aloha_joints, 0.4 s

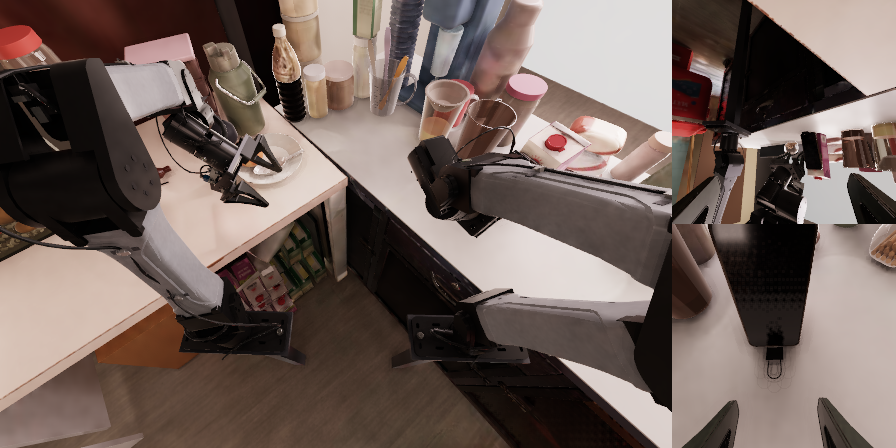R joints 20 72 35 -41 48 73, 240 -266 94, 39 -65 -65, -85 -52 1, 60. L joints 13 100 74 -83 41 -62, 264 164 135, -11 -70 -70, 99 -14 -1, 91. Camera -79 2 558, 51 5 -86, 3 -100 -4
[0.219, 1.753, 1.286, -1.450, 0.723, -1.085, 0.99, 0.352, 1.248, 0.617, -0.722, 0.844, 1.272, 0.65]

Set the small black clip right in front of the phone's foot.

done
